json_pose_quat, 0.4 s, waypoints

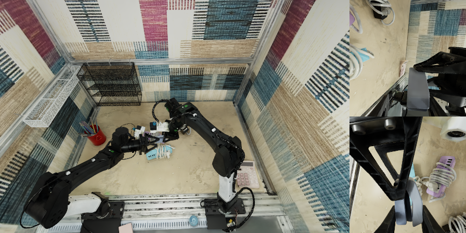R 295 -5 210, -8 52 -85, 99 11 -3, 33. L 273 38 201, 28 -92 -29, 9 -27 96, 52. Camera -113 -55 890, 63 -1 -78, -3 -100 -1
{"right": {"position": [0.295, -0.005, 0.210], "rotation": [0.211, -0.645, -0.714, -0.173], "gripper": 0.033}, "left": {"position": [0.273, 0.038, 0.201], "rotation": [0.590, 0.793, 0.119, 0.089], "gripper": 0.052}}

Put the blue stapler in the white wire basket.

{"right": {"gripper": 0.000}, "left": {"position": [0.282, 0.032, 0.212], "rotation": [0.602, 0.783, 0.112, 0.110], "gripper": 0.009}}
